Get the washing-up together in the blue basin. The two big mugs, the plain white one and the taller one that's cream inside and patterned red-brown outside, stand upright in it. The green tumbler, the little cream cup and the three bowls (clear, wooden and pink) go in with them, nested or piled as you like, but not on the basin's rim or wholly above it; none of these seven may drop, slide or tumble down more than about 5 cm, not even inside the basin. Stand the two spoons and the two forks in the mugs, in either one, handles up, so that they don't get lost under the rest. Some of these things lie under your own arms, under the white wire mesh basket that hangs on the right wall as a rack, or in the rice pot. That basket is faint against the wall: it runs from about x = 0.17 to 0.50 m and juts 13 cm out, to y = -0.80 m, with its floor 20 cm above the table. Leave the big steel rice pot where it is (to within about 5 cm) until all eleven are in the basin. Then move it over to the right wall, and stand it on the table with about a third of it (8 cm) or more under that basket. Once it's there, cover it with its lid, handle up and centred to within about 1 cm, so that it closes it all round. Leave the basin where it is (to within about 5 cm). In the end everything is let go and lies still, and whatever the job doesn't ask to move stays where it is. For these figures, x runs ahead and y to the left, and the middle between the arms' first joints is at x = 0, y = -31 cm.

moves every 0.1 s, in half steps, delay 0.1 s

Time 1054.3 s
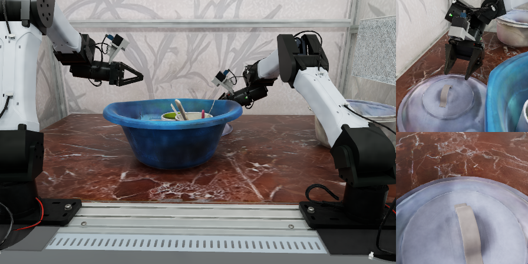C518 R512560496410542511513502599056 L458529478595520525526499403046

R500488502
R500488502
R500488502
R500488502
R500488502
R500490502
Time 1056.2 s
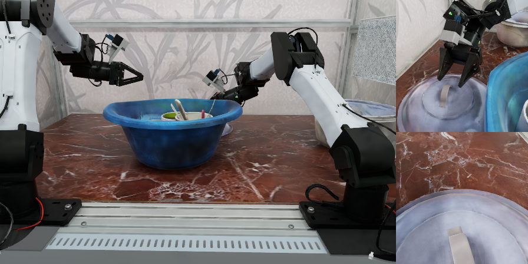C518 R503559498411542517519502598056 L458529478595520525526499403046

R478524511
R478528511
R478530511502498500500
R484534511
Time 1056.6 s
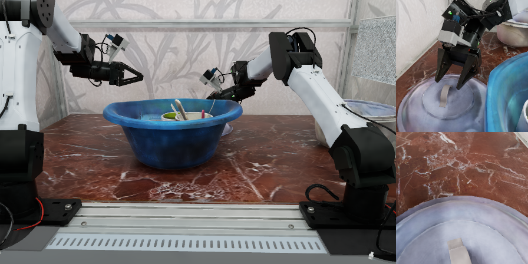C518 R501558499411541517519500598056 L458529478595520525526499403046

R487538509
R493548504
R494552501493500497500
R494552501493500497500
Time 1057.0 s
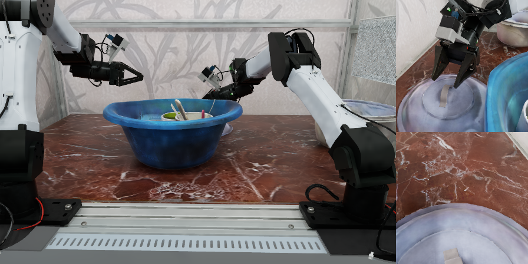C518 R500556499410541518519498598056 L458529478595520525526499403046

R494552501493500497500
R496546501495500497500
R496528501
R499502504
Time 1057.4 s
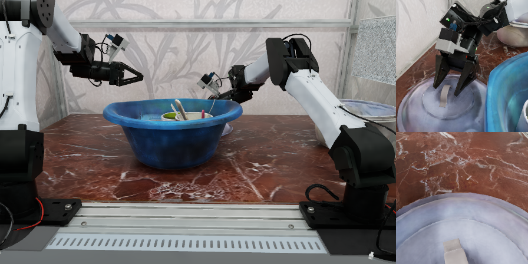C518 R499564499411543516519502598056 L458529478595520525526499403046

R499488504
R499488504
R500494502
R500496500
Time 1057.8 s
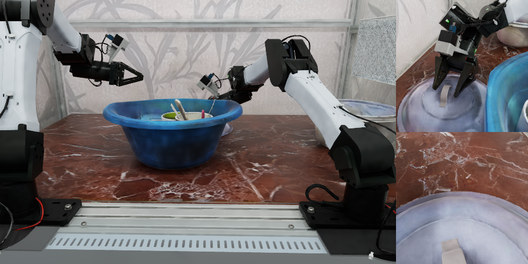C518 R499563499411542517519501598056 L458529478595520525526499403046

R500496500
R500496500
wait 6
R500498500500500500460
R500498500500500500460
R500498500500500500463
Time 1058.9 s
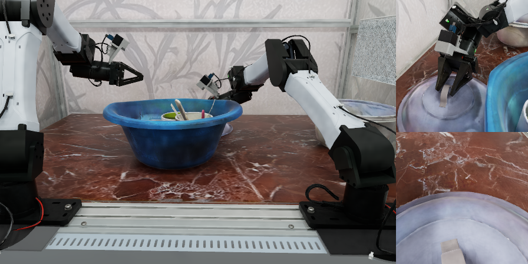C518 R499563500411542517518500598018 L458529478595520525526499403046

R502498500498500500482
R502498500498500500486
R502498500498500500486
R502498500498500500486
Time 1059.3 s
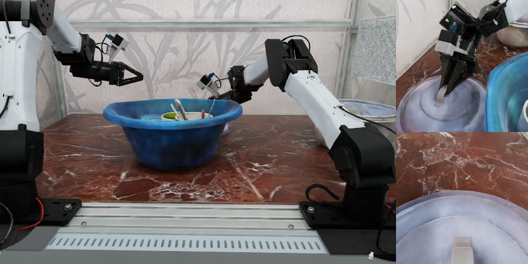C518 R499563500411542517518500598015 L458529478595520525526499403046

hold
hold
hold
hold
hold
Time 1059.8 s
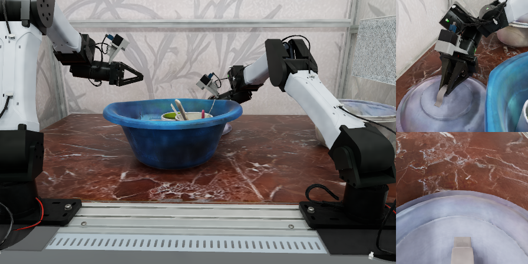C518 R499563500411542516518500598015 L458529478595520525526499403046

hold
R502476498496502499490
R503452495493504497490
R519426513497514496490
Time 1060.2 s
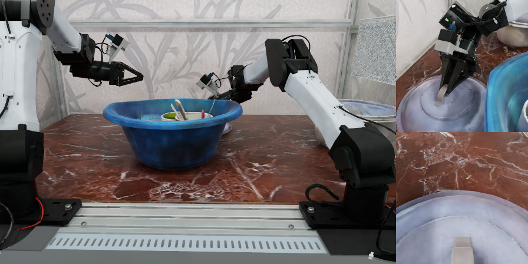C518 R499562499411544516519502598015 L458529478595520525526499403046

R533404530503526495490
R554396536507536494490
R573388538513544493490
R572394534516538497490
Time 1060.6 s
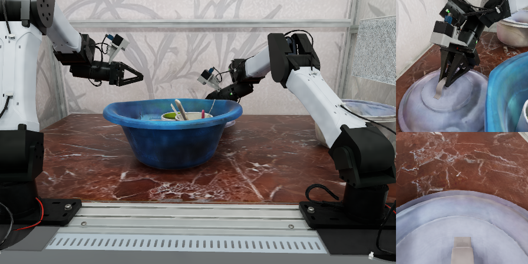C518 R505558501417550524532507594015 L458529478595520525526499403046

R573398536522544498490
R572404534524546497490
R572414522524552497490
R570408525528554498490
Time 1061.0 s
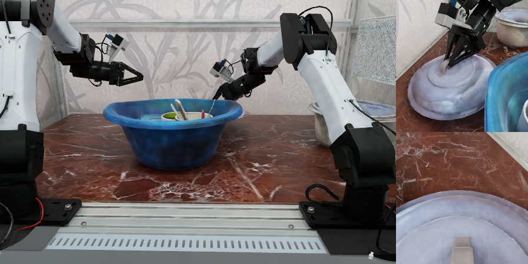C518 R517553502428556541552506585015 L458529478595520525526499403046

R566402523531558500490
R566398523535560501490
R563398520537560503490
R562400516537560503490
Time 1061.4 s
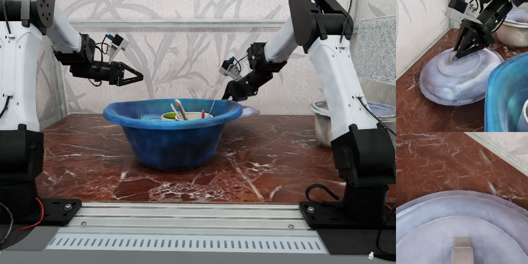C518 R527551499444559558573502568015 L458529478595520525526499403046

R562400512538560505490
R561400508538562505490
R558398503540562504490
R557394499539560502490
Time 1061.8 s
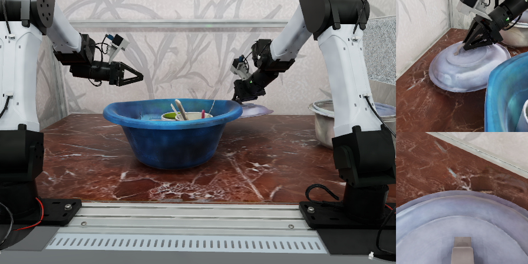C518 R536550496465559573589498545015 L458529478595520525526499403046

R558392496539562502490
R564392495539562502490
R565394491537564501490
R567398487535564501490
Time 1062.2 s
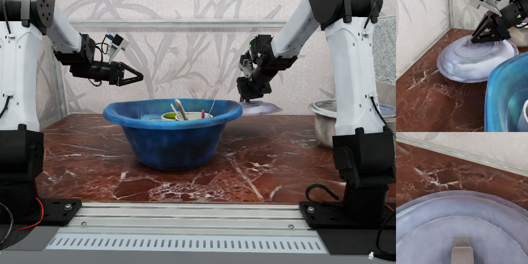C518 R544546491487557581598493521015 L458529478595520525526499403046

R565400481533566501490
R566406474531566502490
R569412466527566503490
R571418459523566503490
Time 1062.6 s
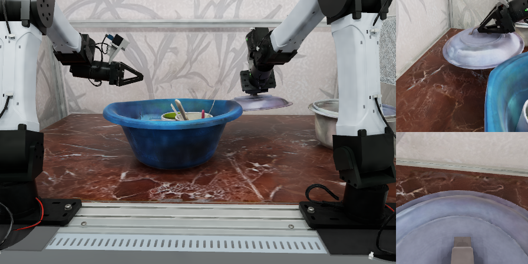C518 R550539487510553584599491494015 L458529478595520525526499403046

R572422453523568503490
R571424447521568504490
R570424445523566503490
R572420445525566503490
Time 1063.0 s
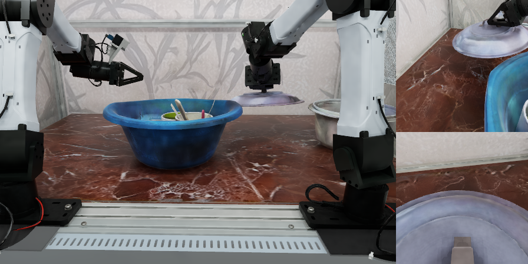C518 R558536479532553578594491468015 L458529478595520525526499403046

R579412447527566503490
R583408446529566500490
R590414443531568500490
R601426435528568496490
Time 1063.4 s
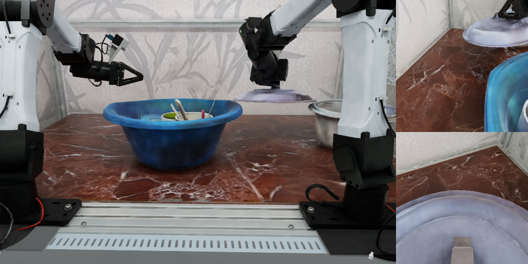C518 R566531472550552569583494445015 L458529478595520525526499403046

R603434434525566495490
R609434435527564492490
R590434449527552492490
R588438450522546489490
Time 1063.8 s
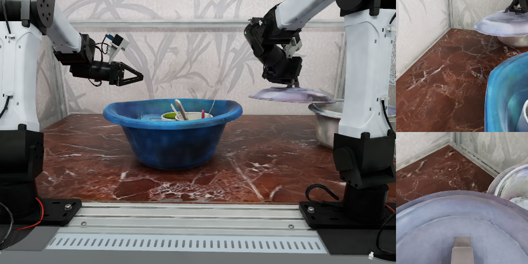C518 R578530464566551555566496425015 L458529478595520525526499403046

R590440449518542486490
R577440458518534486490
R587446464517528484490
R593450473517520484490
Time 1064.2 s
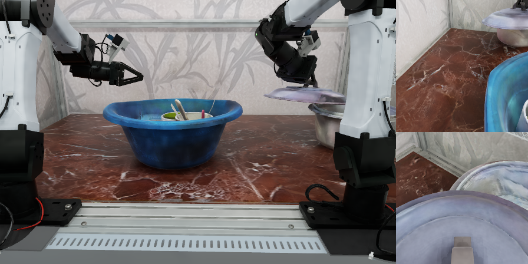C518 R588528459572552546556496417015 L458529478595520525526499403046

R575456479515514485490
R579468478513512485490
R578476482514508487490
R558478486514504489490
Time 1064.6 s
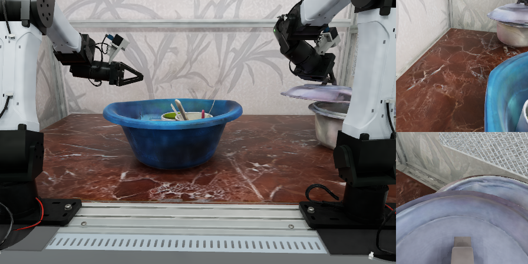C518 R599528455576550543551496414015 L458529478595520525526499403046

R565474487516506489490
R561470490518506488490
R548470494518504488490
R549470492516506489490
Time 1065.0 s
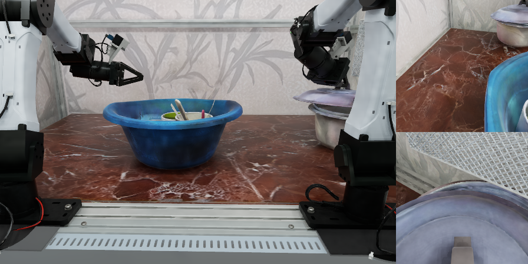C518 R609530452577549541549497413015 L458529478595520525526499403046

R546470495516504489490
R544470495516504491490
R539476492514506491490
R529480494514506489490
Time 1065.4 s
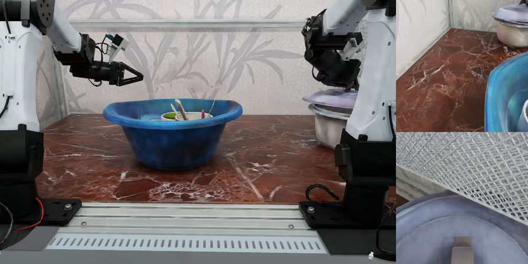C518 R614531451577549541548497412015 L458529478595520525526499403046

R523482493514506489490
R519482492514506489490
R517486493513506491490
R513490491511506492490
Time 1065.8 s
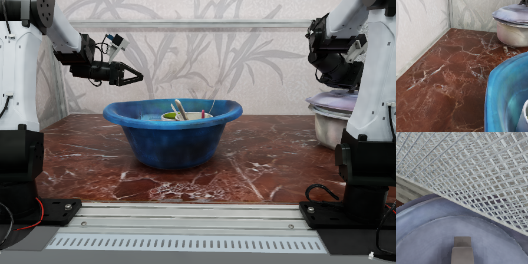C518 R616532451578547542548499412015 L458529478595520525526499403046

R511494492509504492490
R510496490507504493490
R510494490507504493490
R510494490505504493490
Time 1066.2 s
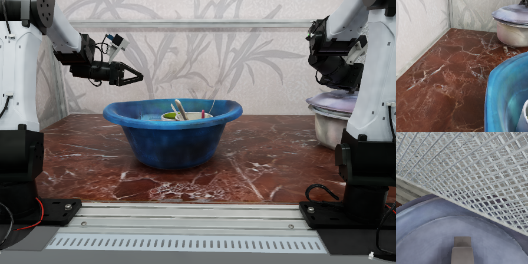C518 R616532452578546543548500412015 L458529478595520525526499403046

R508494488505504493490
R508492488505504493490
R508492488505504493490
R508492488503504493490
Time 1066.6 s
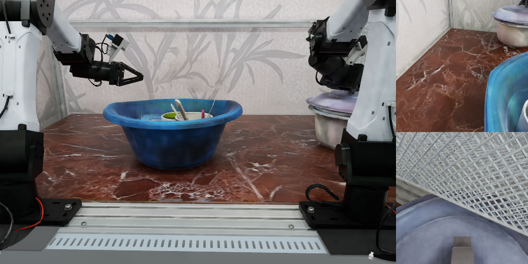C518 R616532452578545543548500412015 L458529478595520525526499403046

R508492490503506493490
R509492492503506495490
R507490493503506495490
R505490495504504497490
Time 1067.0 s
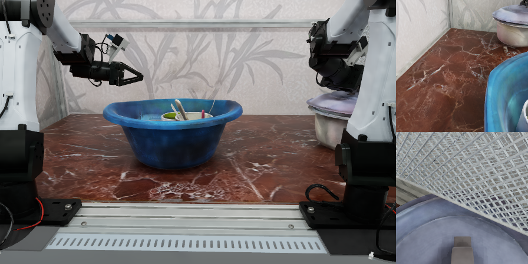C518 R616533451579544543547500412015 L458529478595520525526499403046

R505490497
R504490499
R504490501
R502490502
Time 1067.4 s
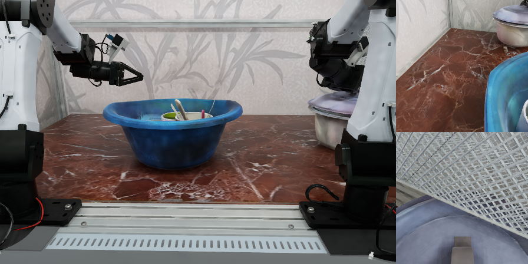C518 R617533450580544542547500412015 L458529478595520525526499403046

R500490502
R500492502
R501494504
R499496504
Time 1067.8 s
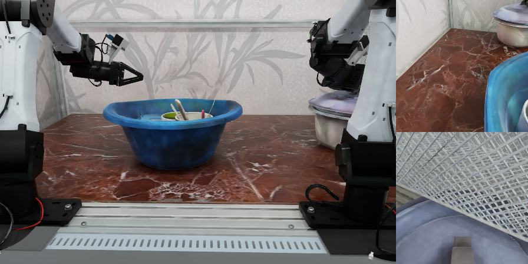C518 R617532450580543542546500411015 L458529478595520525526499403046

R499496504
R499496504
R499496504
R499496504
R499496504
R499496504
R501498504
R500498502500500500532
R500498502500500500532
R498500502498500500524
